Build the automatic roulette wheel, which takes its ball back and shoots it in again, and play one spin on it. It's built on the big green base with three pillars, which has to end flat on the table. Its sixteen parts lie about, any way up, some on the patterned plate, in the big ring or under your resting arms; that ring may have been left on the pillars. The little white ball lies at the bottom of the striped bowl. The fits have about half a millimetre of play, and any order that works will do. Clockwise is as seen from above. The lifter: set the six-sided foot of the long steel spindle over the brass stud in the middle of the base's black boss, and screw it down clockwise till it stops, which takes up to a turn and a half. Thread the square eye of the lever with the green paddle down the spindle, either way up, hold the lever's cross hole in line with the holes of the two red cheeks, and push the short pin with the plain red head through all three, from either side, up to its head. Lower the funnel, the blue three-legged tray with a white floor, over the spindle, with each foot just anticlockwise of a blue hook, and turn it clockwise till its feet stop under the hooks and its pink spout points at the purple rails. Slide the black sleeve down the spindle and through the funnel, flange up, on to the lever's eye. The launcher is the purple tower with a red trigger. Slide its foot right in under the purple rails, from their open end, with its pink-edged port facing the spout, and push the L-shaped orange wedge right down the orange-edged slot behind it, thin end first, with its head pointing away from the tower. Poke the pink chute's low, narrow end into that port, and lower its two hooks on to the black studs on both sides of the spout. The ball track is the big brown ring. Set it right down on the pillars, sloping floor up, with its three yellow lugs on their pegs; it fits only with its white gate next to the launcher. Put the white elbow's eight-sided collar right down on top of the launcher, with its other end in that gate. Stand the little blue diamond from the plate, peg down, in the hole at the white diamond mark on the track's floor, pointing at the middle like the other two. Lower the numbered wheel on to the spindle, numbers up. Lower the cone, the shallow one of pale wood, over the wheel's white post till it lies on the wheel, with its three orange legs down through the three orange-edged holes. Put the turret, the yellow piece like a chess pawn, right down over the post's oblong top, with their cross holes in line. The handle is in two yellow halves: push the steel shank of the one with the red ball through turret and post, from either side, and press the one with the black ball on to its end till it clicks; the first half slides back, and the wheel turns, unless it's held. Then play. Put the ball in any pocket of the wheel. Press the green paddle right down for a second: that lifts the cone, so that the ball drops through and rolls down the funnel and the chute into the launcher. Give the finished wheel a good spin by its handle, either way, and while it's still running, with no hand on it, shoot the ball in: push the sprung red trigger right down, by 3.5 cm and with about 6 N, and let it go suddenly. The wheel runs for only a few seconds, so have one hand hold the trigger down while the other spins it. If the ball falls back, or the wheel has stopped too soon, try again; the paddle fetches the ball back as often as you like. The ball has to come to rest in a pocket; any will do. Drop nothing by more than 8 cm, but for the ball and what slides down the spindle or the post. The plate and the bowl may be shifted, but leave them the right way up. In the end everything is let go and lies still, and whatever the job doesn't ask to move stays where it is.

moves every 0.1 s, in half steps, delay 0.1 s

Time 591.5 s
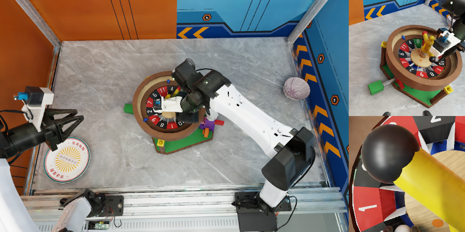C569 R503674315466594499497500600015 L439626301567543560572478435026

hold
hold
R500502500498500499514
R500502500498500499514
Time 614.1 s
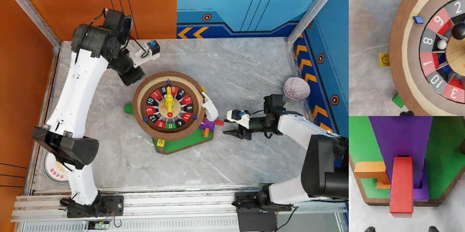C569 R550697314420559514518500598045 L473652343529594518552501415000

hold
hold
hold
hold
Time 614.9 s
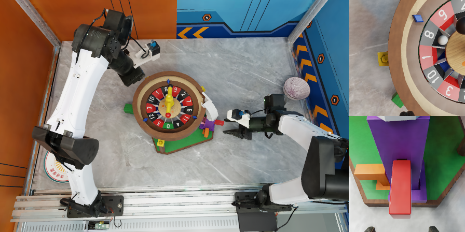C569 R550697315420558515519501598045 L473652343529594518552500415000

hold
R507492498 L485490495499498496500
R514484497 L471484487499496491500
R525448496502502501500 L441462470501490479500
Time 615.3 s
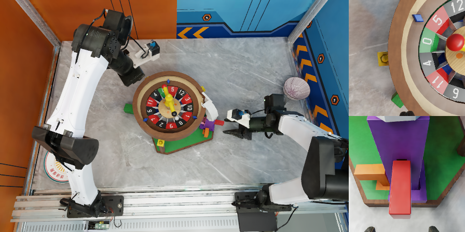C569 R550696314420558515519501598045 L472653343529594516553499415000

R533414497503506503500 L420432452505486468500
R529368489504512506500 L410400433516482457500
R522344476502516507500 L413386424522482451500
R510336455497520509500 L429396408526484448500
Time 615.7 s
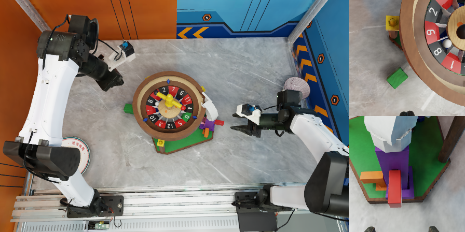C569 R556682315421557523525496597045 L456648336539590518562488422000

R505336444491522514500 L443408405526486448500
R499342440486526516500 L458422399531486445500
R493344442484528520500 L467424397537484445500
R488350445484528522500 L483432394544482448500
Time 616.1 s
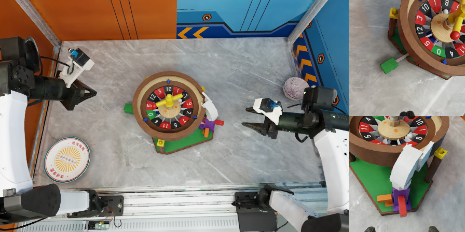C569 R557654309422552535536491593045 L442637319555576534570480432000

R487354448485528522500 L495432398552484451500
R489390460484524520500 L509444422549490460500
R492422469485518518500 L513452447541494468500
R497466486484512513500 L517466476527502478500
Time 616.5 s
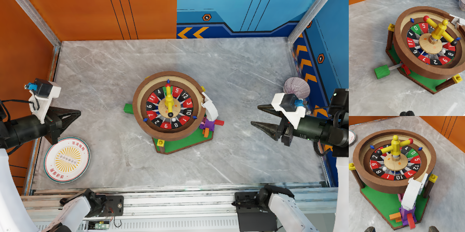C569 R555630301423545544547494588045 L437630302562554556576478438000

R501488498486508508500 L513476494518504485500
R504498506490506505500 L513480500512506491500
R504496508495504502500 L511484500508506495500
R505496508 L509486499508504496500
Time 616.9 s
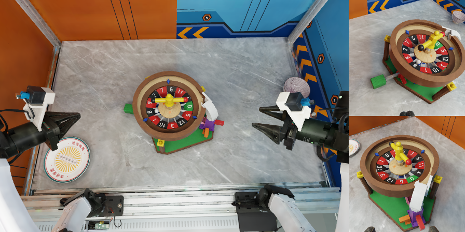C569 R554628299422545545550501586045 L438628301565547560574478437000

R505496510 L509488499508504496500
R505496510 L507490498506504496500
R502498507 L505492498
R502500505 L503496499
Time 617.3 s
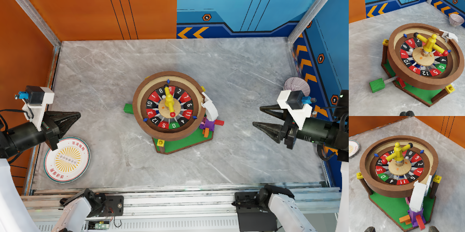C569 R555627299423545545551503586045 L439627301567544560573478435000

hold
hold
hold
hold
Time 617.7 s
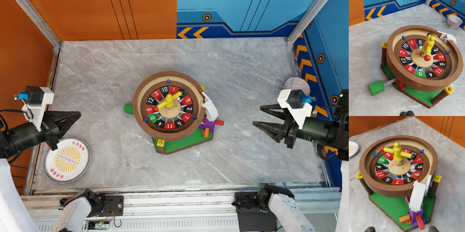C569 R555627300423545545551503586045 L439626301567543560572479434000

hold
hold
hold
hold
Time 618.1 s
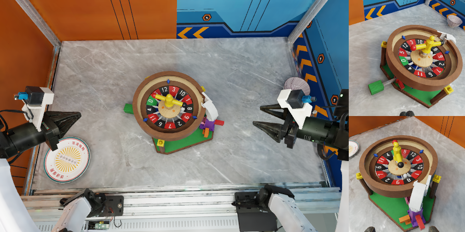C569 R555627300423545545551503586045 L439626301567543560572478435000

hold
hold
hold
hold
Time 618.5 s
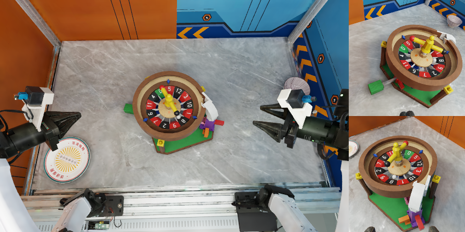C569 R555627300423545545552503586045 L439626301567543560572478435000

hold
hold
hold
hold
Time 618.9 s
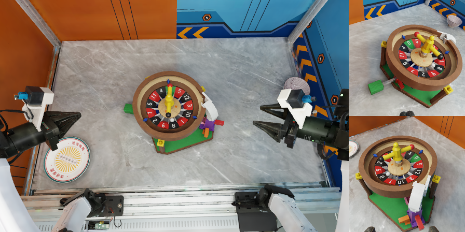C569 R555627300423545545551503586045 L439627301567543560572478435000

hold
hold
hold
hold
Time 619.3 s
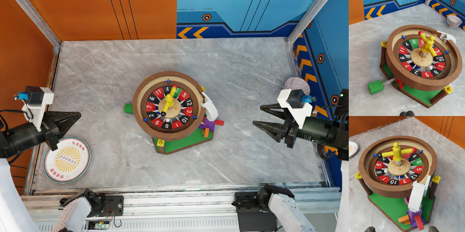C569 R555627300423545545551502586045 L439627301567543560572478435000

hold
hold
hold
hold
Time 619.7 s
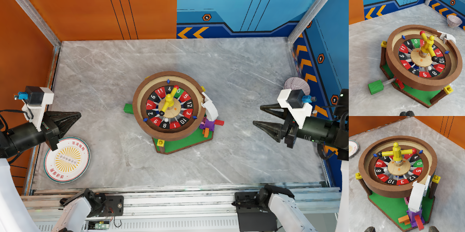C569 R555627300423545545551502586045 L439627301567543560572478435000

hold
hold
hold
hold
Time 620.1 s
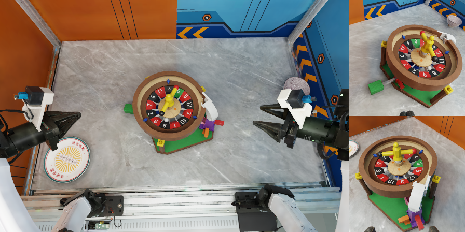C569 R555627300423545545551502586045 L439627301567543560572478435000

hold
hold
hold
hold
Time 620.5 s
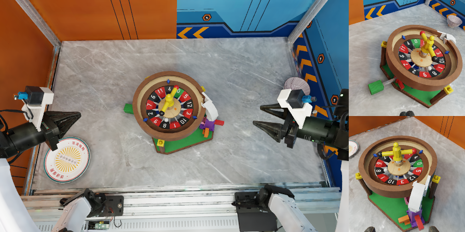C569 R555627300423545545551502586045 L439626301567543560572478435000

hold
hold
R500500500500500500540 L500500500499500502540
R500500500500500500540 L500500500499500502540
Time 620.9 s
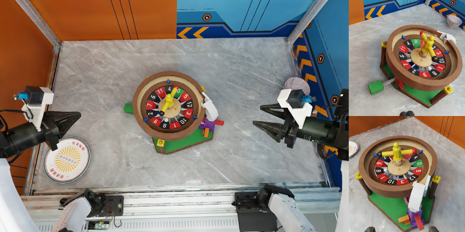C569 R555627300423545545551502586055 L439626301567543560572478435007

R500500500500500500528 L500500500499500502540
R500500500500500500508 L501502498500500500540
L501504498500500500540
L501502498500500500526
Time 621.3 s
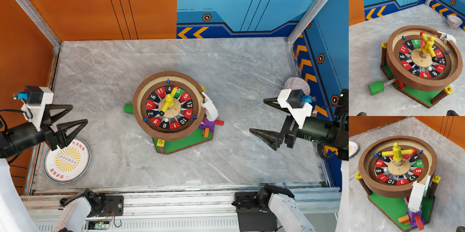C569 R555627300423545545551502586092 L439626301567543560572478435075

L501502498500500500510
hold
hold
hold
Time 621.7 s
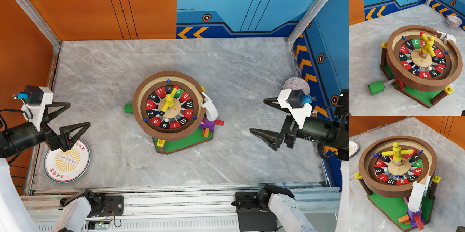C569 R555627300423545545551502586092 L439626301567543560573479435092

hold
hold
hold
hold
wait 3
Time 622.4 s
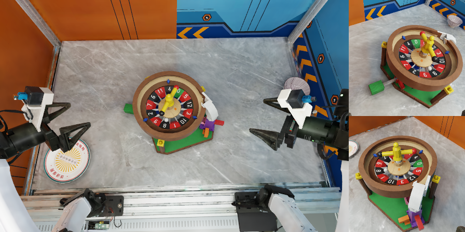C569 R555627300423545545551502586092 L439626301567543560573479435092

hold
hold
hold
hold
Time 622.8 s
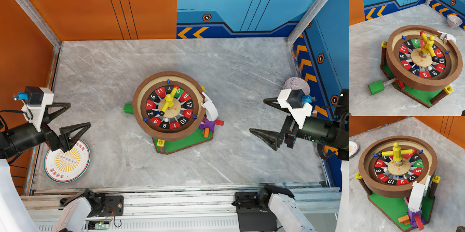C569 R555627300423545545551502586092 L439626301567543560573478435092

hold
hold
hold
hold
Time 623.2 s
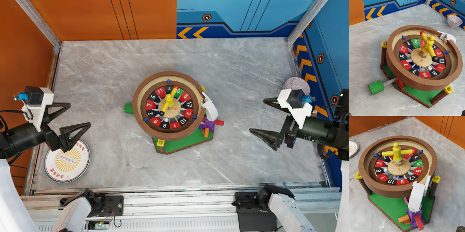C569 R555627300423545545551502586092 L439626301567543560573478435092

hold
hold
hold
hold
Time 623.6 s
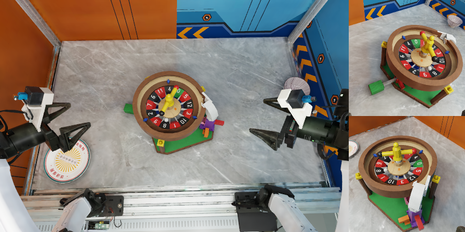C569 R555627300423545545551502586092 L439626301567543560573478435092

done
